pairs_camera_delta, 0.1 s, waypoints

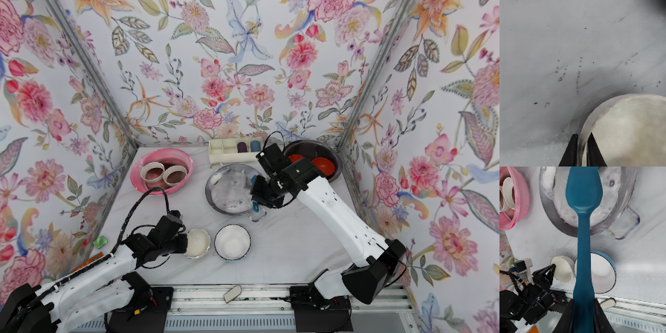R 23 106 701, -41 38 83, 86 46 21, 19. L -258 288 833, 18 23 96, 98 -6 -17, 9. Camera 872, 0 -64 -77

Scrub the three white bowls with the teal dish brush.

R: position x=-1 y=+0 z=+0 rotation rx=+0.2 ry=+0.1 rz=-0.1 grip=-19 | L: position x=+0 y=+0 z=+0 rotation rx=+0.0 ry=+0.1 rz=+0.2 grip=+27
